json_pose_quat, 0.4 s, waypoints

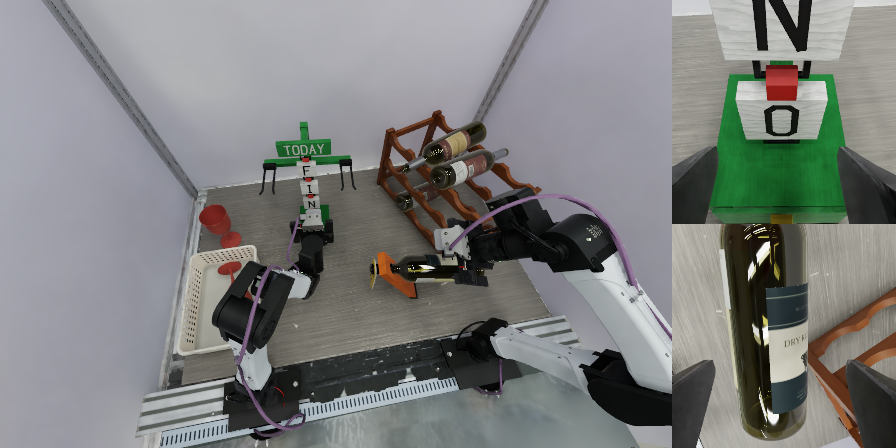R 186 -210 263, 32 47 -83, 95 -18 26, 87. L 447 110 99, 99 -9 -11, -10 -100 -2, 77. Camera -27 107 824, 53 -8 -84, -17 -99 -1
{"right": {"position": [0.186, -0.210, 0.263], "rotation": [0.072, -0.713, -0.636, -0.286], "gripper": 0.087}, "left": {"position": [0.447, 0.110, 0.099], "rotation": [0.026, 0.743, -0.042, 0.667], "gripper": 0.077}}

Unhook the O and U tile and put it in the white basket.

{"right": {"gripper": 0.088}, "left": {"position": [0.465, 0.108, 0.103], "rotation": [0.033, 0.737, -0.035, 0.674], "gripper": 0.076}}
